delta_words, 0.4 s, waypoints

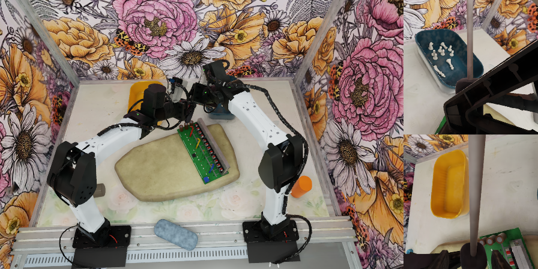R -20 686 563, -52 71 47, 84 54 11, 43. L -32 704 545, 71 41 57, 70 -36 -62, 26. Camera 919, 1 86 50, 100 -1 0

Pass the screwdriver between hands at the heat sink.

R down 1 tipaway 0 close 43 L right 0 tipaway 0 close 26
